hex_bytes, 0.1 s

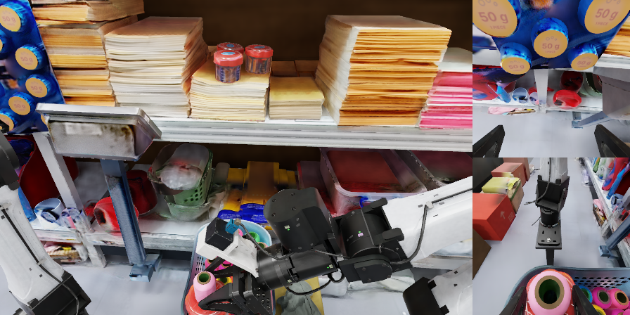R -49 403 260, -88 47 0, 0 -1 100, 48. L -556 265 550, 8 56 83, 100 -6 -6, 95. Camera 305, -1 53 85, 100 2 0

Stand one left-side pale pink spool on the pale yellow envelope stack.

8008008008008008007EC800800800800800800000
